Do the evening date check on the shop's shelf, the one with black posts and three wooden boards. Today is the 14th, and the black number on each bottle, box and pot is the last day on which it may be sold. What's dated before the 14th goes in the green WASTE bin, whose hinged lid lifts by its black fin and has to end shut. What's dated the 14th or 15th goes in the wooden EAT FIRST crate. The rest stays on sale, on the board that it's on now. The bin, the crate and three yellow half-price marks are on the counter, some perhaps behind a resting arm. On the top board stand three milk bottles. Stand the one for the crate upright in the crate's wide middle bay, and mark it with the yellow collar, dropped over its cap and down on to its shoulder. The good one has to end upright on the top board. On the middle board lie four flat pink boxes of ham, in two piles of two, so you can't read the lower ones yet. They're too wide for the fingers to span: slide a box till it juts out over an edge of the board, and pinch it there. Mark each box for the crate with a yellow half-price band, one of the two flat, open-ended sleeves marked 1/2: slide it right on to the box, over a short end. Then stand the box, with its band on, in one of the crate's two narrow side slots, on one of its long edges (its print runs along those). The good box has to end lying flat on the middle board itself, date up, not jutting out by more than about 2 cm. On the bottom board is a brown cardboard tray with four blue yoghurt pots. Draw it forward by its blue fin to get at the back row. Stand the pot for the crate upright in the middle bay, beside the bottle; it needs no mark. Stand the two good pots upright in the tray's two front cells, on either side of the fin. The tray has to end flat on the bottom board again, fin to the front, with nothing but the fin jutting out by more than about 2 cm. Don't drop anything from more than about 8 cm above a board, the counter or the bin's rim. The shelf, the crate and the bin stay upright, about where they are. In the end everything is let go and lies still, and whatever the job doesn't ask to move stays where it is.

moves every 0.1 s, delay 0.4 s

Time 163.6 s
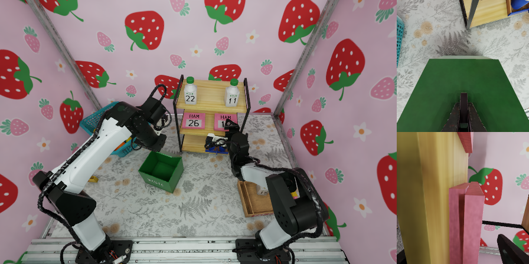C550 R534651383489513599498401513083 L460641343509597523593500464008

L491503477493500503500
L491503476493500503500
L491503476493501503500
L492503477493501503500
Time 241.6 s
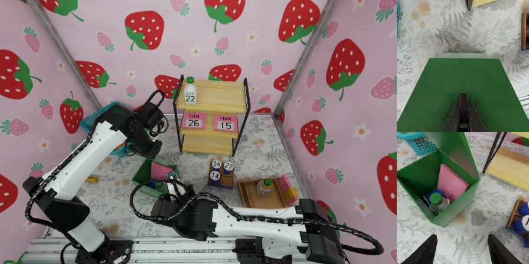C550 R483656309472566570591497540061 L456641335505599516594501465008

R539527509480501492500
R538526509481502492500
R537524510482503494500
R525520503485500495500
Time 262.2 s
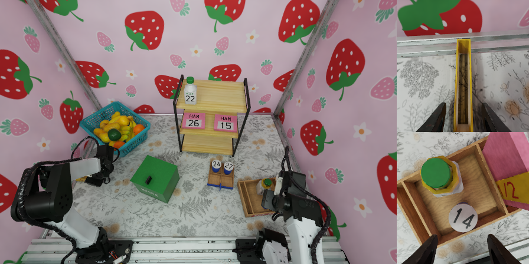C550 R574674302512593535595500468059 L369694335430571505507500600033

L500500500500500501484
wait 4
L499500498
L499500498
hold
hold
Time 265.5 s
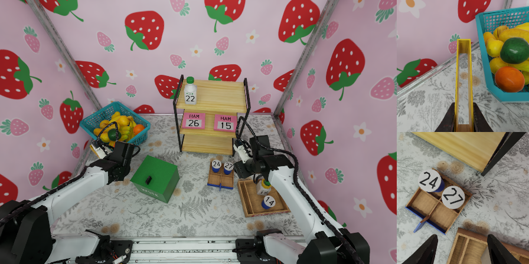C550 R545668339479588543589499546059 L396661345428545552564515576017

R495505502501497502500 L538465499507520515490
R496505500500497502500 L538464499507520515490
R496506499500497502500 L539464498507519515490
R496506498500497501500 L539464497507519515490
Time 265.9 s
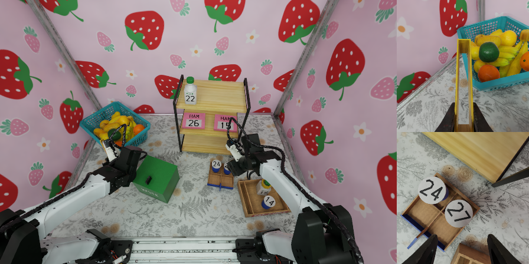C550 R541673343477588541586499551059 L406656345433536565574522564017

R497507497 L540465497506519515490
R499506497 L540466496506520515490
R499504498 L541466496506520515490
R499502499 L542467495506520515490
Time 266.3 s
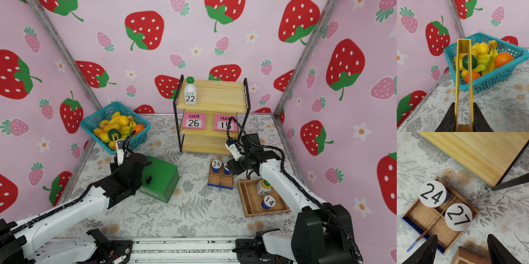C550 R540673344476587542586499552059 L418649344444523580582533548017

L543467494506520515490
L544468493507520515490
L545470492507521516490
L547472491507521517490
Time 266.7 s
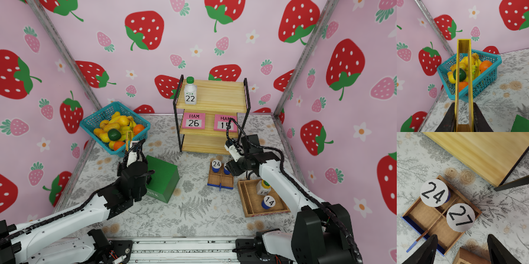C550 R540674343475587542585499553059 L433641342460512591582550529017

L548473490508522517490
L550473488509522517490
L537477491508518511490
L537476488509518511490
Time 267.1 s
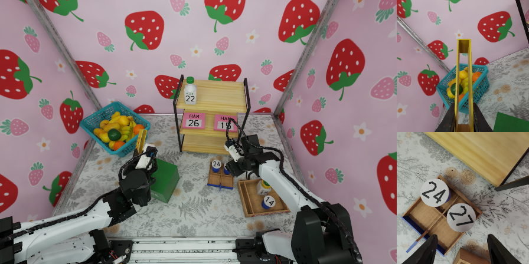C550 R539674343475587541584499554059 L445635339474503597575564518017

L540475485510519511490
L536479487509517508490
L539480484509518509490
L538478482510517509490
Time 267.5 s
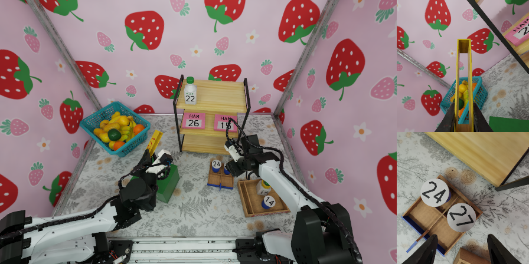C550 R539675343475587541584499554059 L455631336488497599564576510017

L535479483510517507490
L532479484510516505490
L528478485509514503490
L528479484509514502490
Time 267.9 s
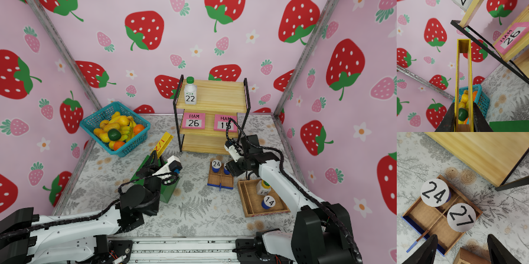C550 R539675343475587541584499554059 L463630333499493600555583506017

L526480485508514501490
L521480489508512499490
L519479490507511497490
L518480490507511497490
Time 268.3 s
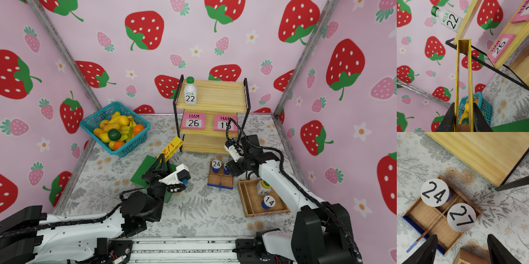C550 R539675343475587541584499554059 L471629328510490599545589504017

L519480489507511497490
L519479489507511496490
L519479489507511496490
L518479490507511496490
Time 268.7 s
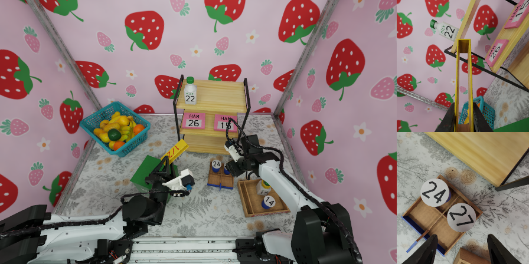C550 R539675343475587541584499554059 L474628326514489598540591505017

L516478492507510495490
L514478493506510494490
L513479494506509493490
L512479494505509492490
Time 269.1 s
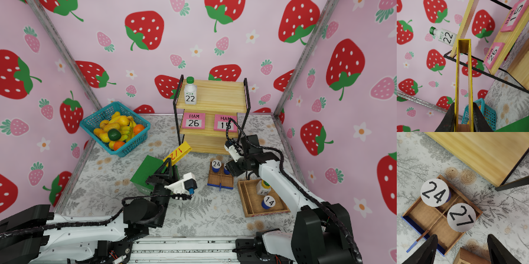C550 R539675343475587541584499554059 L477628325517488598537593505017

L512479494505509492490
L512479494505509492490
L511480494505508493490
L508484496504507494490
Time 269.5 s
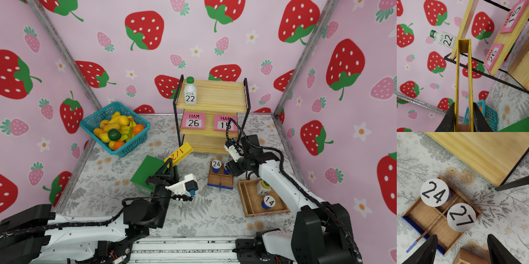C550 R539675343475587541584499554059 L477628324518487598536593505017

L505490497503505496490
L502495498501502498490
L500497499
L499498500
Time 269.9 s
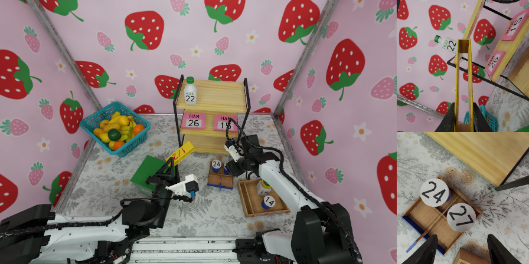C550 R539675343475587541584499554059 L480624323523483596541591506017

hold
hold
hold
hold
